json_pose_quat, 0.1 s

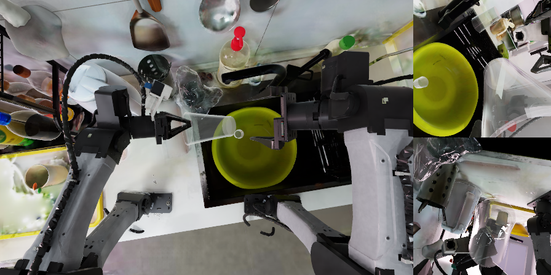R 256 -112 431, 9 75 -65, -96 -10 -25, 92. L 252 57 383, 15 -94 -31, -47 -34 81, 5. Camera 150 -4 873, 13 2 -99, 1 -100 -2
{"right": {"position": [0.256, -0.112, 0.431], "rotation": [0.354, -0.708, 0.571, 0.220], "gripper": 0.092}, "left": {"position": [0.252, 0.057, 0.383], "rotation": [0.551, 0.795, -0.157, 0.201], "gripper": 0.005}}

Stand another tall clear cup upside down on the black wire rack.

{"right": {"position": [0.244, -0.105, 0.443], "rotation": [0.365, -0.698, 0.565, 0.244], "gripper": 0.093}, "left": {"position": [0.247, 0.055, 0.390], "rotation": [0.571, 0.781, -0.162, 0.196], "gripper": 0.000}}
